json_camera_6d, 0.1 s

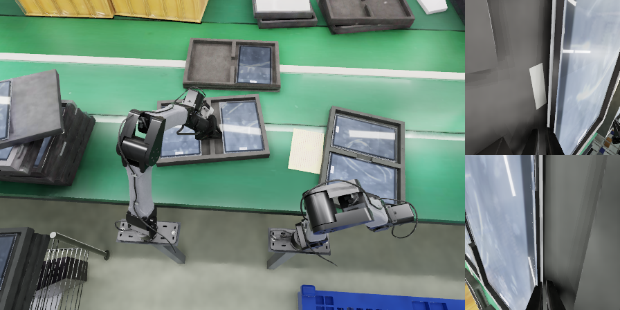R 452 161 981, 17 -20 97, -21 95 23, 5. L -52 -81 1099, 65 30 70, 75 -38 -54, 8. Camera 963, 1 -47 -88
{"right": {"position": [0.452, 0.161, 0.981], "rotation": [0.963, 0.241, -0.122, -0.209, 0.950, 0.231], "gripper": 0.005}, "left": {"position": [-0.052, -0.081, 1.099], "rotation": [-0.104, -0.876, 0.471, 0.753, -0.379, -0.538], "gripper": 0.008}}

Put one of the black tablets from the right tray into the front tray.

{"right": {"position": [0.452, 0.158, 0.981], "rotation": [0.961, 0.252, -0.116, -0.213, 0.937, 0.276], "gripper": 0.013}, "left": {"position": [-0.046, -0.082, 1.098], "rotation": [-0.096, -0.873, 0.477, 0.726, -0.390, -0.567], "gripper": 0.022}}
